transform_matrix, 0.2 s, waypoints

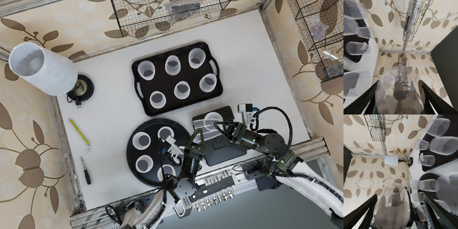R 249 -102 255, 66 74 -14, -2 -16 -99, 94. L 246 -33 262, 84 -53 10, -4 11 99, 76. Camera 254 64 974, 11 -3 -99, -29 -96 0
right matrix: 0.750 -0.022 0.661 0.249 -0.655 -0.165 0.738 -0.102 0.093 -0.986 -0.138 0.255; gripper: 0.094
left matrix: 0.534 -0.044 0.844 0.246 0.842 0.115 -0.527 -0.033 -0.074 0.992 0.098 0.262; gripper: 0.076

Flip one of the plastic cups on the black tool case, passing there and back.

right matrix: 0.745 0.023 0.667 0.252 -0.658 -0.139 0.740 -0.100 0.110 -0.990 -0.088 0.274; gripper: 0.052
left matrix: 0.539 -0.045 0.841 0.245 0.839 0.115 -0.531 -0.033 -0.073 0.992 0.099 0.263; gripper: 0.035
